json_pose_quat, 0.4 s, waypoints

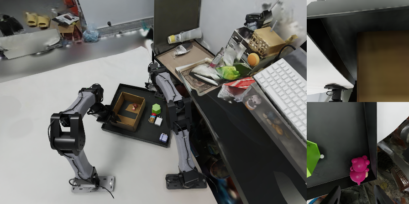R 464 -158 87, 11 -33 -94, 86 -44 26, 53. L 309 138 75, -15 -46 -87, 93 -37 3, 3. Camera -85 -50 945, 51 -3 -86, -3 -100 2
{"right": {"position": [0.464, -0.158, 0.087], "rotation": [0.174, 0.848, 0.500, -0.035], "gripper": 0.053}, "left": {"position": [0.309, 0.138, 0.075], "rotation": [0.154, 0.803, 0.541, -0.199], "gripper": 0.003}}

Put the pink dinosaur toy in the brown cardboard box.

{"right": {"position": [0.462, -0.206, 0.035], "rotation": [0.183, 0.838, 0.512, -0.053]}, "left": {"rotation": [0.153, 0.802, 0.541, -0.199], "gripper": 0.000}}
